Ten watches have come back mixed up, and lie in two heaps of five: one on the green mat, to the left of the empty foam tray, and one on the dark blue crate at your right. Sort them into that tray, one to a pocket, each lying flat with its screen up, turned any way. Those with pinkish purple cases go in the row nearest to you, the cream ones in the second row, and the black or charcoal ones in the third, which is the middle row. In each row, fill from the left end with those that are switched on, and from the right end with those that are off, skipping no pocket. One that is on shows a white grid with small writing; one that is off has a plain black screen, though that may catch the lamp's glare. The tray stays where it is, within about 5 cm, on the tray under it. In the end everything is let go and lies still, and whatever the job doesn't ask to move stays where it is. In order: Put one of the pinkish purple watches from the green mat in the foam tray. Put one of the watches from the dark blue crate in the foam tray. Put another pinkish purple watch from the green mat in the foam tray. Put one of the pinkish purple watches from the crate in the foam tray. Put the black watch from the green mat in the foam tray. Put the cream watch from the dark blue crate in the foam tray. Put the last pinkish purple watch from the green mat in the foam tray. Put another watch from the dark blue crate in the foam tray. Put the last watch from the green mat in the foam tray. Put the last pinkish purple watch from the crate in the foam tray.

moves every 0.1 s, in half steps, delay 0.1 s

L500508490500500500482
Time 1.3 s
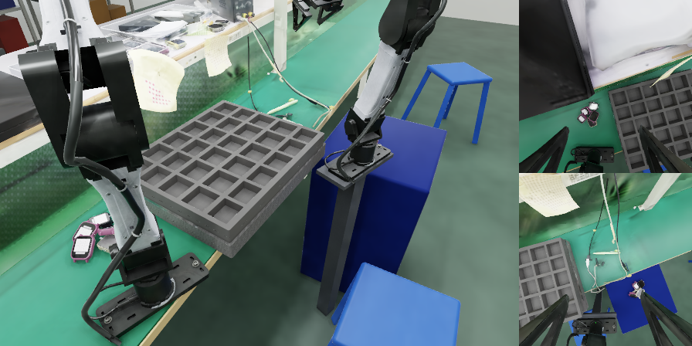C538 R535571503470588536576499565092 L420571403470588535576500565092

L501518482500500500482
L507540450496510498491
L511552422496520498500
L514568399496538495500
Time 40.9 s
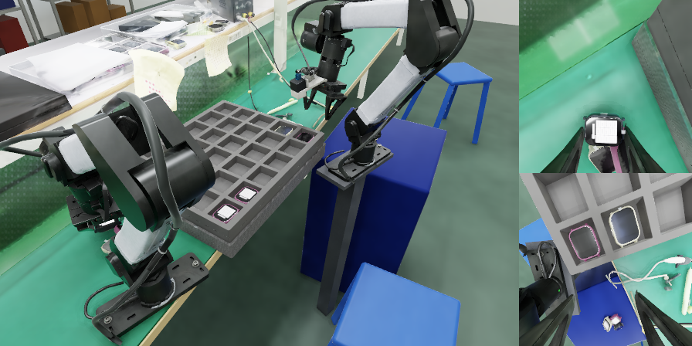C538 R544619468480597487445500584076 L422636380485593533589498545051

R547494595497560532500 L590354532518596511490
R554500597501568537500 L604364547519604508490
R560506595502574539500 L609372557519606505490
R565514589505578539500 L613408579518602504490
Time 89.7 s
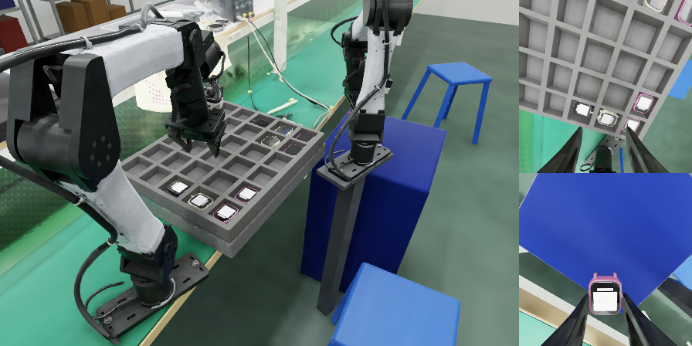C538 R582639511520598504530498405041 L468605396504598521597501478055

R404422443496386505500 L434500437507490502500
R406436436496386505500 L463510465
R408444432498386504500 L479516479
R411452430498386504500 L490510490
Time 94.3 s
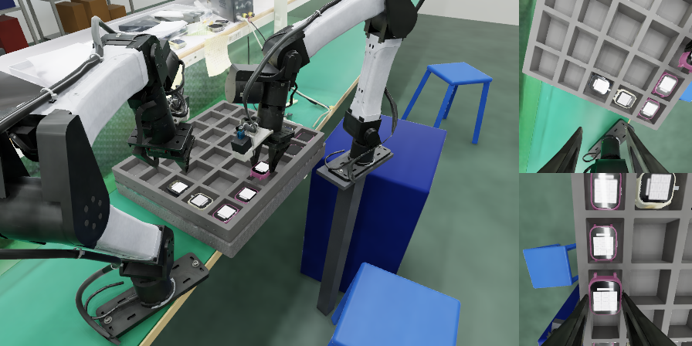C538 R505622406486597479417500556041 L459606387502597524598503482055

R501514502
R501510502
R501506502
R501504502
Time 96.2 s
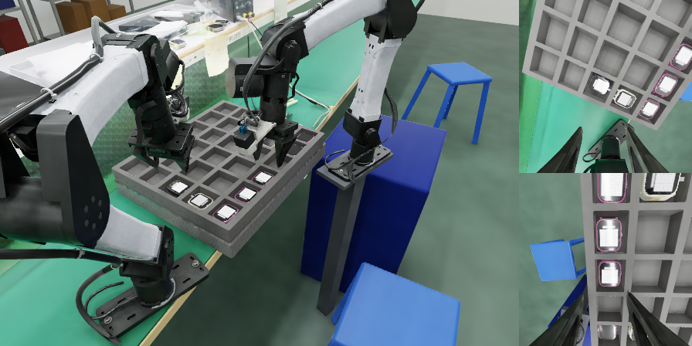C538 R507615407490598481417503556054 L459606387502597524598503482055

R487458500496500511500
R491468502497500510500
R488468501496500511500
R488468501496500511500
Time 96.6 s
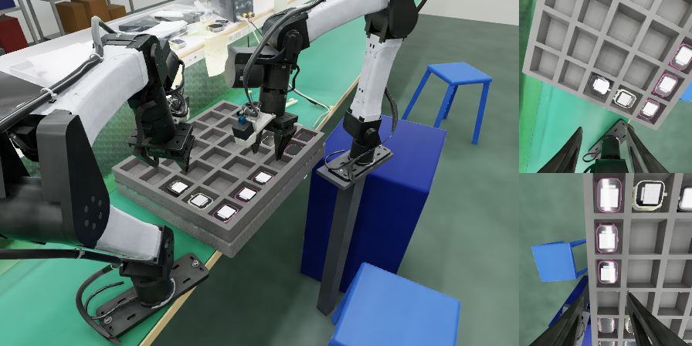C538 R507613407490598481417502556054 L459606387502597524598503482055

R490470503497500510500
R491470502497500510500
R490472500496500508500
R494482502498498507500
R497492502
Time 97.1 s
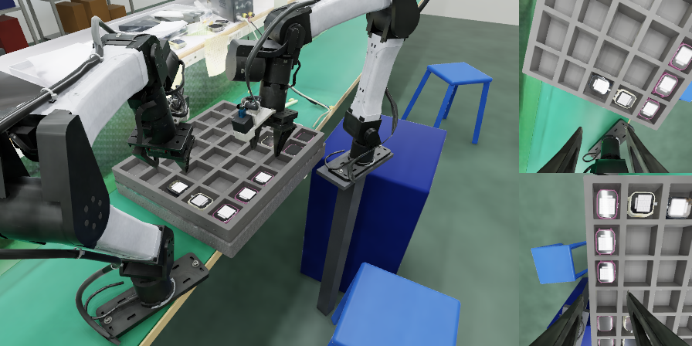C538 R506610407486597479417500555054 L459606387502597524598503482055

hold
hold
hold
hold
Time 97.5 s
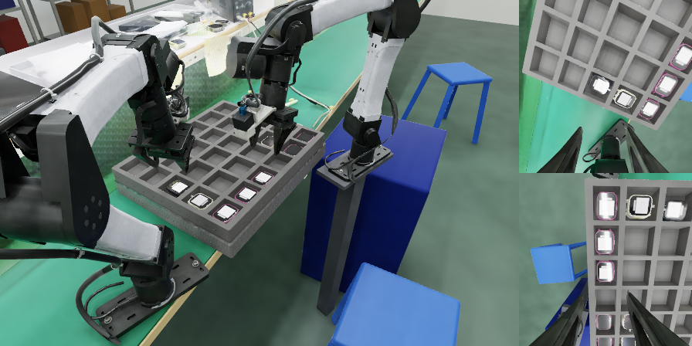C538 R506609407486597479416500555054 L459606387502597524598503482055

hold
hold
hold
hold
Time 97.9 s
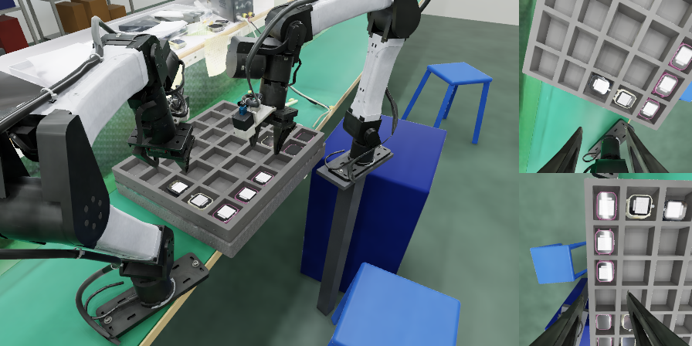C538 R506609407486597479416500555054 L459606387502597524598503482055

hold
hold
hold
hold
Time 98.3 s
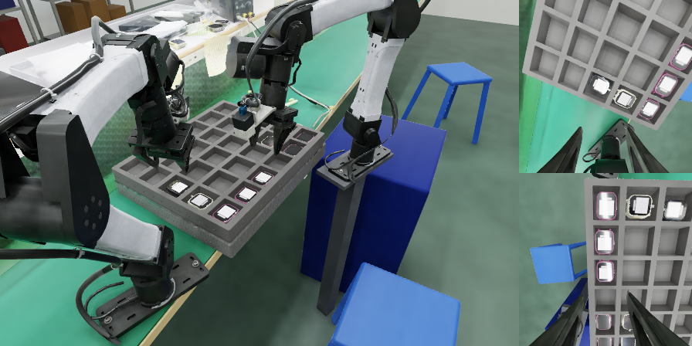C538 R506609407486597479416500555054 L459606387502597524598503482055

hold
hold
hold
hold
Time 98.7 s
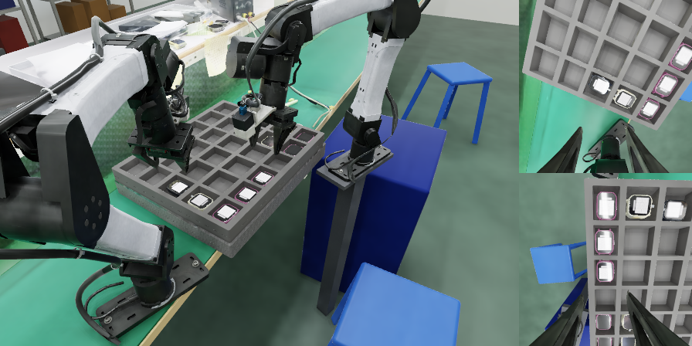C538 R506609407486597479416500555054 L459606387502597524598503482055

done
